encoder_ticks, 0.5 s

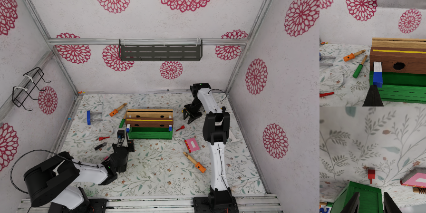R joints 4 144 135 -89 -17 62, 445 -224 68, -16 29 -94, -86 -51 -1, 37. L joints -50 90 19 56 -50 -11, 312 126 139, 99 0 -14, 0 -100 0, 0. Camera -117 -51 881, 64 0 -77, -1 -100 -1
2089,3692,3581,1032,1850,2755,37,1474,3067,2267,2686,1481,1919,0

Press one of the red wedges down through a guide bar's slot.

2089,3692,3581,1033,1850,2755,36,1506,3095,2309,2709,1531,1937,0
